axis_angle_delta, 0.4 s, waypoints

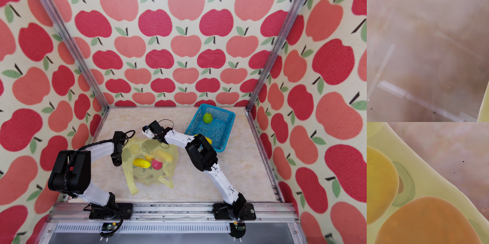R 361 169 43, 11 60 -79, 75 -57 -33, 93. L 276 309 19, 17 8 -98, 49 -87 1, 5. Camera -129 -59 879, 64 1 -77, 0 -100 -1

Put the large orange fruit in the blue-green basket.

right position: 0.4 1.1 -0.7; rotation: 0.74 -0.63 -0.24 0.8; gripper: 9.4
left position: 0.0 0.0 0.0; rotation: 0.38 0.22 0.90 0.1; gripper: 0.2
